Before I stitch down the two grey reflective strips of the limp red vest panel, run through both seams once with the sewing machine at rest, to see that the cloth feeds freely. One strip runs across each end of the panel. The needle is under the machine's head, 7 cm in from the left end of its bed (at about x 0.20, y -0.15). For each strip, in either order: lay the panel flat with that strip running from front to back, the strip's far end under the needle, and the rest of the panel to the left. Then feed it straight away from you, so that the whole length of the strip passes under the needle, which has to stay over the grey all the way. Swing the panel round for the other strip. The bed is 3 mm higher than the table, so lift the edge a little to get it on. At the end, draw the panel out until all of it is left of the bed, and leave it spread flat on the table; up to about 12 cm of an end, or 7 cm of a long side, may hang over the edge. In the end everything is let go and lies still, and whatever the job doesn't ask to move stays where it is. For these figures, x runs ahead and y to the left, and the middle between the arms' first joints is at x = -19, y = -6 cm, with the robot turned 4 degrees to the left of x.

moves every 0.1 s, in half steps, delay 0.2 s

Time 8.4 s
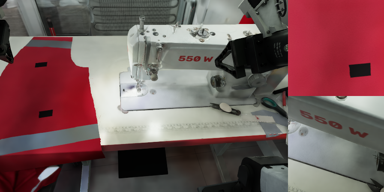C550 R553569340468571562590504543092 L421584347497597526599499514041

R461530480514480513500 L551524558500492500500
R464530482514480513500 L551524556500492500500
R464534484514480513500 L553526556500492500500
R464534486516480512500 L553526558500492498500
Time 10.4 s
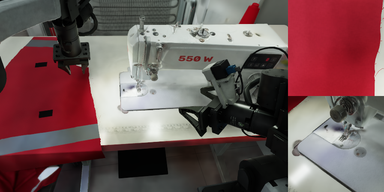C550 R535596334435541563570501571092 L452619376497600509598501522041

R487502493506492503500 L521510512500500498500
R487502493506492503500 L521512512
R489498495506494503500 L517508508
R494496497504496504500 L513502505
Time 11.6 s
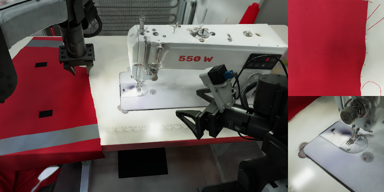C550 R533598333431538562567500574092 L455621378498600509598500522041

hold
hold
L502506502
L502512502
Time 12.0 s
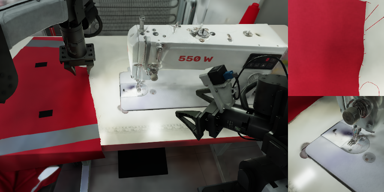C550 R533597333431538562566500575092 L455621378498600508598500522041

L504512504
L504514502
L506518503
L507514505
L507516505
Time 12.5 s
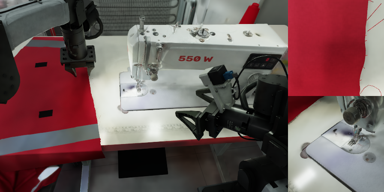C550 R533597333431538561566500575092 L455623378498600507598500522041

L507518507500502500500
L505516507
L505516507
L503514506
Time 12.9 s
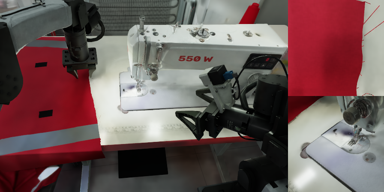C550 R533597333431538561566500575092 L456626378498600507598501522041

L502512504
L500518500
L499524494
L497524492
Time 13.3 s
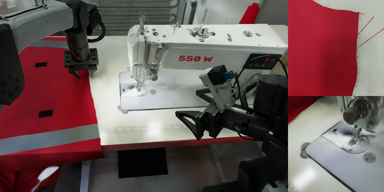C550 R533597333431538561566500575092 L456627380498600509598500522041

L497526490
L497528492
L497528490
L497526490
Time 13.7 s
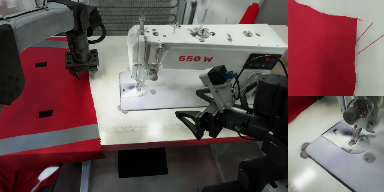C550 R533597333431538561566500575092 L457629380499600509598499522041

L497530490
L497530488
L497532488
L500500500500500500500
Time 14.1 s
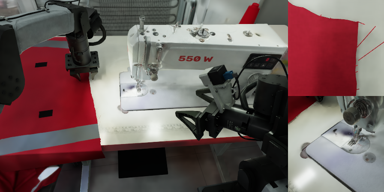C550 R533597333431538561566500575092 L457630381499600510598499522041

hold
hold
hold
hold
L500506496498500500460
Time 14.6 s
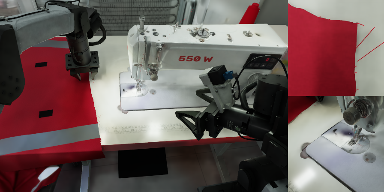C550 R533597333431538561566500575092 L457630381499600510598499522041

L497508490496502500460
L496510486494502501485
L494512487494502503492
L495512489496502502492
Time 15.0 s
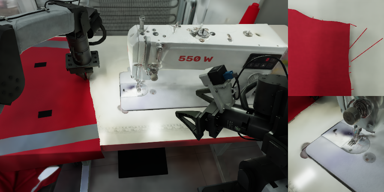C550 R533597333431538561566500575092 L457630381499599510598499522009

L495512489496502500492
L494512487
L494510487
L494508487
L494508487
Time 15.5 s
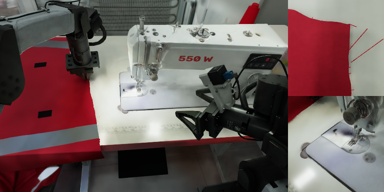C550 R533597333431538561566500575092 L457631381499600510598499522009

L495508489
L495508489
L495508489
L495502491
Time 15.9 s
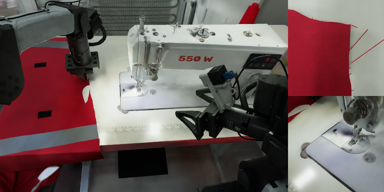C550 R533597333431538561566500575092 L457631381499600510598498522009

L497498492
L498488498498496498492
L498480502500490496492
L499474508501480494492
L498468514505470491492
L492468517507462493492
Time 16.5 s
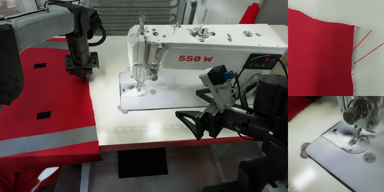C550 R533597333431538561566500575092 L457630379499600507597499523009

L487470514505456493492
L485466512505456495492
L484464516508458497492
L482466518510466497492
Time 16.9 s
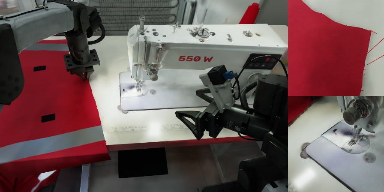C550 R533597333431538561566500575092 L457628378500600506593498538009

L482468518510472497492
L482468518510480499492
L482468516508486499492
L482468516508490499492
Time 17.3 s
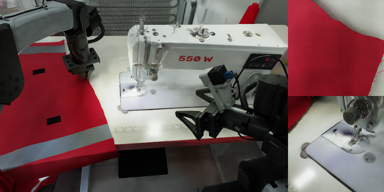C550 R533597333431538561566500575092 L457628378500600506587497550009

L482468518510492499492
L482468518510492499492
L484470516508494501492
L491470511508496501492
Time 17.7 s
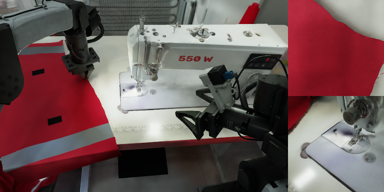C550 R533597333431538561566500575092 L457628378500600506585497552009

L497472512508500499492
L501478508506500499492
L501484506
L500492502
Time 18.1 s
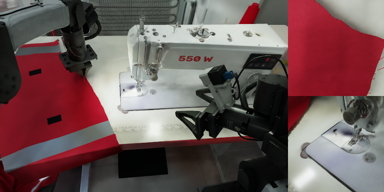C550 R533597333431538561566500575092 L455626380499600508584496555009

hold
hold
hold
hold
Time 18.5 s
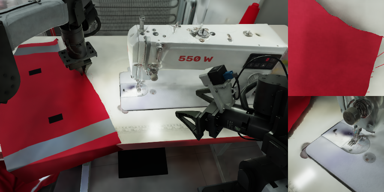C550 R533597333431538561566500575092 L455624381500599510584495555009

hold
L500502498500498500492
L500500498500494500492
L499498492498486500492
L499498490498478500492
L499496488498470500492
L498494486498464500492
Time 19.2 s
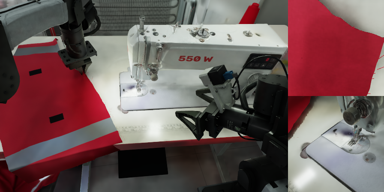C550 R533597333431538561566500575092 L454623381499599511582494558009

L500494482496460502492
L500496480496458502492
L500500482498456502492
L500498482498456502492
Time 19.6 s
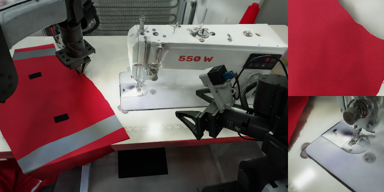C550 R533597333431538561566500575092 L453622379496600509570496571009

L499502474496458502492
L500508470494458503492
L500512466494458503492
L500516462492458503492
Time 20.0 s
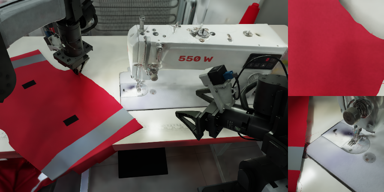C550 R533597333431538561566500575092 L451620377494599508553496585009

L500514462492462503492
L502514466494466503492
L504514467496472502492
L504514469496476500492
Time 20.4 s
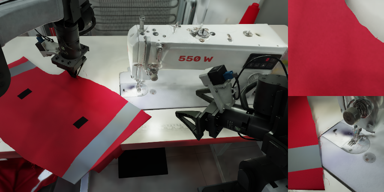C550 R533597333431538561566500575092 L450620373491600505534498594009

L507514471496478500492
L509516475496482500492
L510516479496486500492
L510516479496488500492
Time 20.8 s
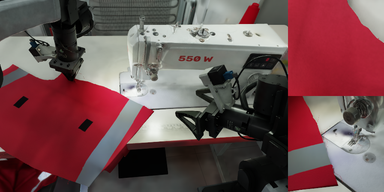C550 R533597333431538561566500575092 L448620370490599503523500597009

L510516483496492500492
L513516486
L513516488
L513516488
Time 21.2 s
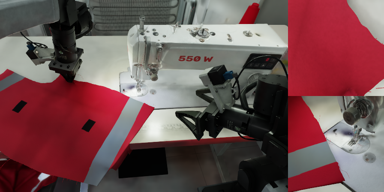C550 R533597333431538561566500575092 L448620368490599502515500599009

L513516488
L513516488
L511512491
L507510493
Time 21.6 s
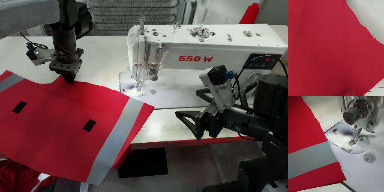C550 R533597333431538561566500575092 L448620367490599501514500599009

L504508498
L502506498
L502504500
L502504498
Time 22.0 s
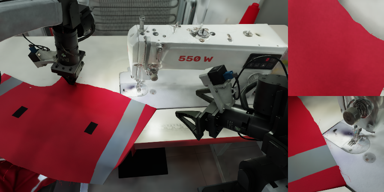C550 R533597333431538561566500575092 L449621367489599501515501599009

L502504500
L502504498
hold
L502504500
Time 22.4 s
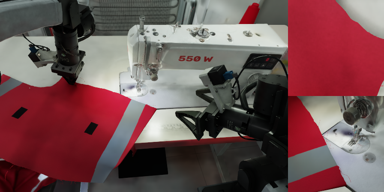C550 R533597333431538561566500575092 L449621367489599501515501599009

hold
hold
hold
hold
